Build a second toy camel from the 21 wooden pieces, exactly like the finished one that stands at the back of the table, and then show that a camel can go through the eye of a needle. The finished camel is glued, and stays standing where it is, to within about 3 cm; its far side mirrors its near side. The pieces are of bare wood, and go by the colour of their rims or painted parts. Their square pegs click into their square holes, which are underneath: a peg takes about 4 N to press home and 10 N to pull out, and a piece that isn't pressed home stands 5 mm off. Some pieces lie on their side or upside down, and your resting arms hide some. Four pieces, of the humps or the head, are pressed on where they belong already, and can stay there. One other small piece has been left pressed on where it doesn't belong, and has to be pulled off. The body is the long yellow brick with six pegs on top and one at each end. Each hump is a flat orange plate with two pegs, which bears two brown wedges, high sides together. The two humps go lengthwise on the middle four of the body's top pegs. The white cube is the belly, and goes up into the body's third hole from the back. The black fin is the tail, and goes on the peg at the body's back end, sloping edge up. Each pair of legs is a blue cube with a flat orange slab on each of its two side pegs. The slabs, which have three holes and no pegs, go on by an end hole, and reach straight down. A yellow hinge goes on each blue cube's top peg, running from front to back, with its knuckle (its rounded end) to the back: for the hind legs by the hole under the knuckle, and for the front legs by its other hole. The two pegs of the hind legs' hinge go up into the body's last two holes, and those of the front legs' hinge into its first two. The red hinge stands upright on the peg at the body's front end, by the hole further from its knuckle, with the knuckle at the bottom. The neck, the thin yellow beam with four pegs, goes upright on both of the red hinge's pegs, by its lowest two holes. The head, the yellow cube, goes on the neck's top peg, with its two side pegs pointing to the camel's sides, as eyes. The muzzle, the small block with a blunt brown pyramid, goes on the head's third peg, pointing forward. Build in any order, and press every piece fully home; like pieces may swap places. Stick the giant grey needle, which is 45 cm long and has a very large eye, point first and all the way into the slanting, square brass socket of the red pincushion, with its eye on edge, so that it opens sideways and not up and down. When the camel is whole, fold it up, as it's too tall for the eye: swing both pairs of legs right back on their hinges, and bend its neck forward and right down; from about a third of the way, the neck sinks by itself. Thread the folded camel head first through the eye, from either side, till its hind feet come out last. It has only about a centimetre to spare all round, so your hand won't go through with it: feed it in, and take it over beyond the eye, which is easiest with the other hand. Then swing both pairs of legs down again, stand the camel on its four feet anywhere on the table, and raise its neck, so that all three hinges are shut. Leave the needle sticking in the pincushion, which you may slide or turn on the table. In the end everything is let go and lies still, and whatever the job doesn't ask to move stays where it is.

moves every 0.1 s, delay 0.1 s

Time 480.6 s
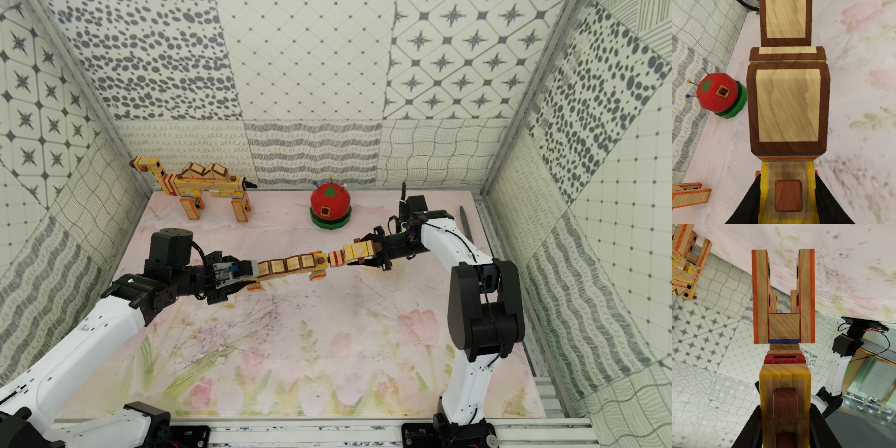C551 R505667366404528494519545413031 L452664354569557544518545412031

R481490487497493509490 L519482496505510492490
R481490487497493508490 L518482496505510492490
R481490486496493508490 L518482496505510492490
R481490486496493508490 L518482496505510492490
R481490486496493508490 L518482496505510492490
R481490486496493508490 L518482496505510492490
R481490486496493508490 L518482496505510492490
R481490486496493508490 L518482496505510492490
R480489484496492509490 L519480497506510492490
R478488483495492510490 L519478499507510491490
R477487481495491511490 L520477500508509491490
R476486479494490511490 L520475502509509490490
R476486479494490511490 L520475501509509491490
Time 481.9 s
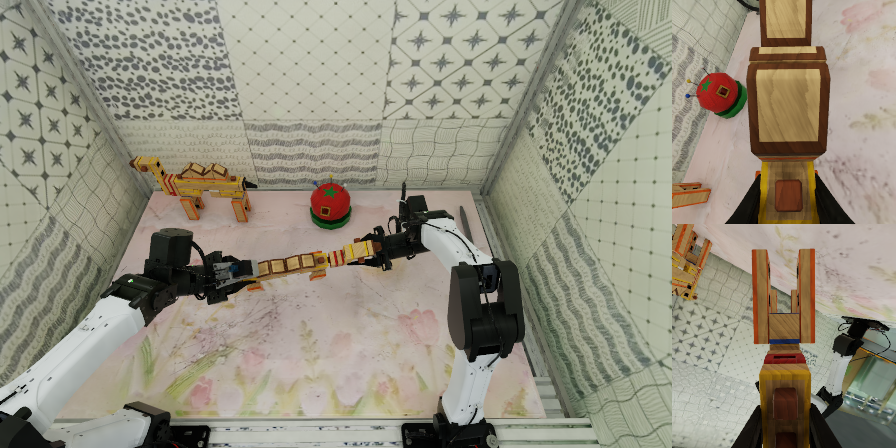C551 R505667366404528494519545413031 L452664354569557544519545412031

R476486480494490511490 L520475501509509491490
R476486480494491511490 L520475501509509491490
R476486480494491511490 L520475501509509491490
R476486480494491511490 L520475502509509491490
R476486480494491511490 L520475501509509491490
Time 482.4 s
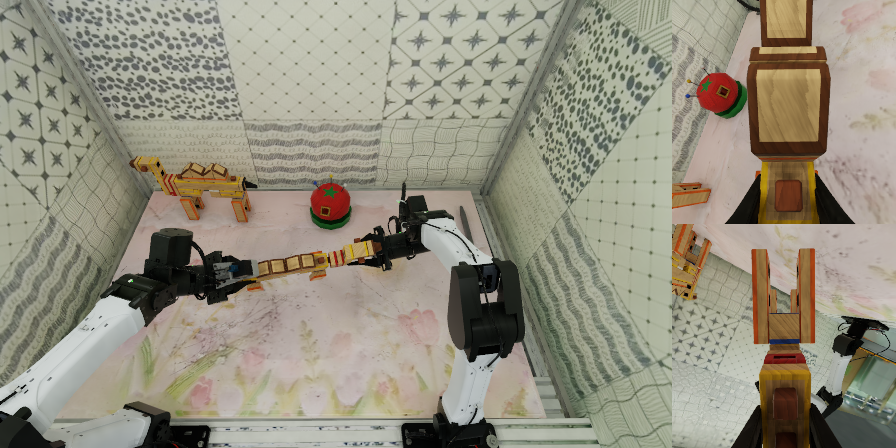C551 R505667366404528494519545413031 L452664354569557544519545412031

R476486480494491511490 L520475501509509491490
R476486480495491511490 L520475501509509491490
R475485478494490512490 L521473502510510490490
R474485477493490512490 L523471502511511489490
R473484475492489513490 L524469503512511489490
R472483474491489513490 L525467503513512488490
R472483474491489513490 L525467503513512488490
R472483474491489513490 L525467503512512488490
R472483474491489513490 L525467503512512488490
R472483474491489513490 L525467503513512488490
R472483474492489513490 L525467503513512488490
R472483474492489513490 L525467503513512488490
R472483474491489513490 L525467503512512488490
R472483474491489513490 L525467503512512488490
R471482474491489514490 L527466501513513488490
R470482473491488514490 L530464500513515487490
R470482473491488514490 L531463499513515486490
R470481473491488514490 L533462497513517485490
R469481473491488515490 L535460496514518485490
R468480473491488515490 L536459495514519484490
R468480472491488515490 L536459495514519484490
R469481472491488515490 L536460495514519484490
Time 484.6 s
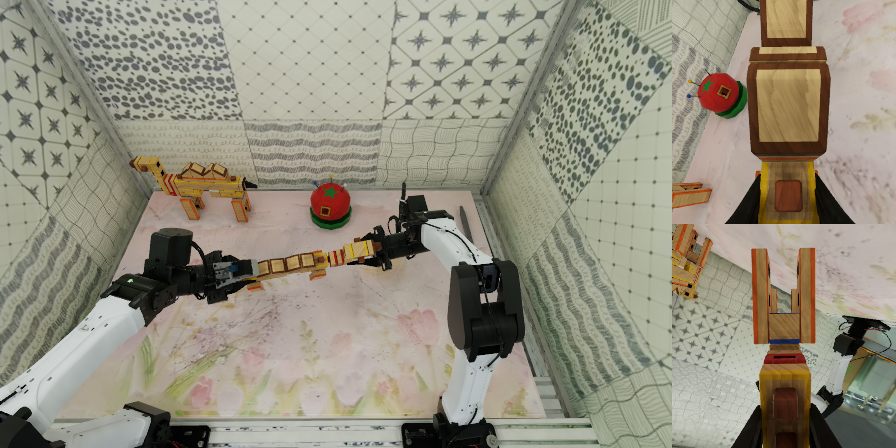C551 R505667366404527494518545413031 L452664354569557544519545413031

R469481472491488514490 L536460494514519484490
R469481471491488514490 L536460494513519484490
R469482471491488514490 L536460494513519485490
R469482471491488514490 L536461494513519485490
R470482471491488513490 L536460494513519485490
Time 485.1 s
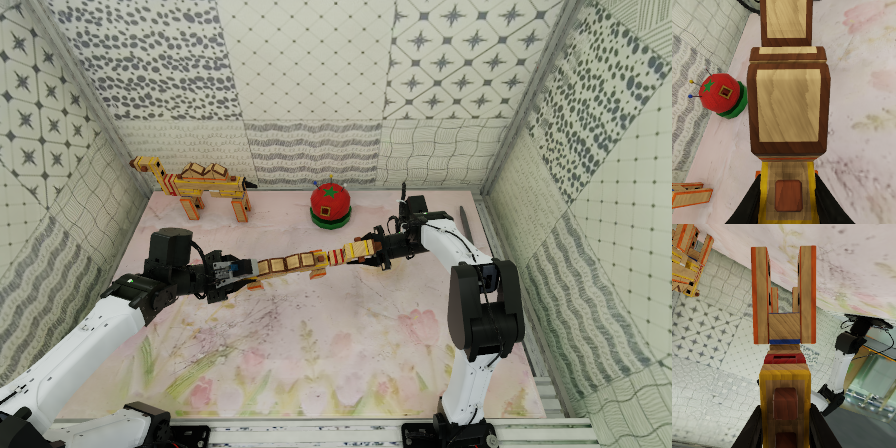C551 R504667366403525494517546413030 L452664354569557545519545413031

R470482471492488512490 L536460494513519485490
R470482471492488512490 L536461494513519485490
R470482471491488512490 L536461494513519485490
R479487480494491508490 L527471495510514489490
R488493489497495505490 L518480497507510492490
R487493488496495505490 L518480497507510492490
R495495494498497503490 L513487498504506495490
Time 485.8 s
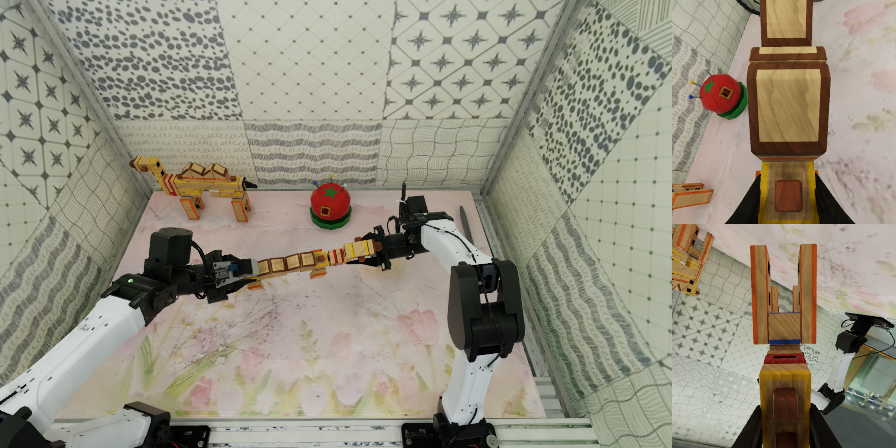C551 R504667366403525494517546413031 L453664354570556545519545413031

R501497498498498502490 L507493499502504497490
R506499501499499501490 L504497500501502499490
R508500503500500501490 L501499501500501500490
R507501503
R509501504
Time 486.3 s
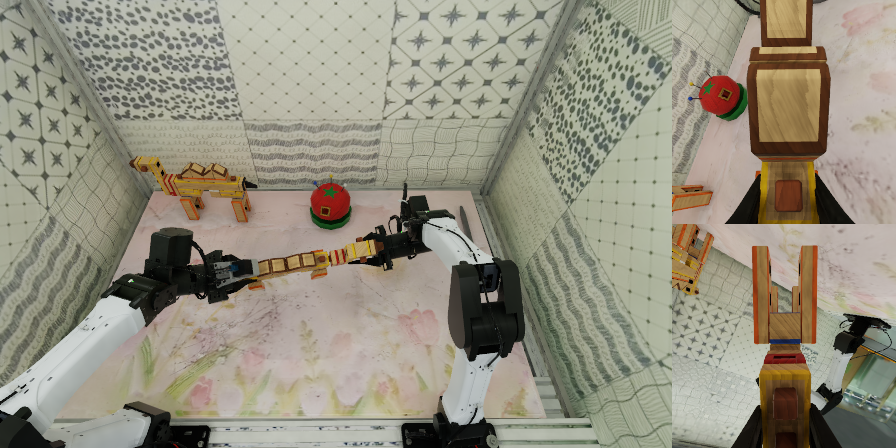C551 R506666366404526494518547414030 L453664354570556544519545413031

R507501500498503501490
R506502496497507501490
R503502493497508500490 L501498501
R503495495499510500490 L501496501
R503492501502511500490 L501495501
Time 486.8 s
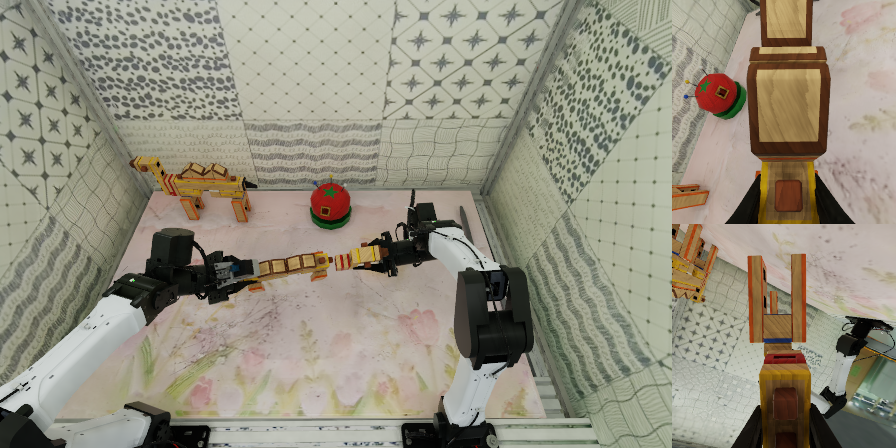C551 R508668364404526501512545412031 L453665354570557543519544412031

R503496501501511500490 L501495502
R503497504500511500490 L501495501
R502497506500507500490 L501495501
R501497507500505500490 L501495502
R501497506 L501495502
